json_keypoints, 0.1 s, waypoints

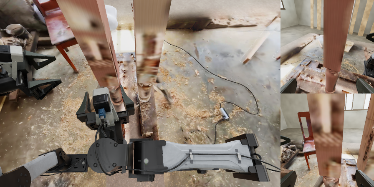R 168 50 350, 98 21 0, 21 -98 -4, 92. L 254 216 337, 38 -92 -11, -92 -38 2, 92. Camera -14 -44 728, 43 -1 -90, -1 -100 0
{"right": {"points": [50.5, 25.1, 350.2, 156.4, 104.3, 351.8, 179.4, -4.7, 347.5]}, "left": {"points": [209.1, 326.3, 350.1, 202.5, 194.7, 337.8, 305.8, 237.2, 335.6]}}

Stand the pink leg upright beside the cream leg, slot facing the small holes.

{"done": true}
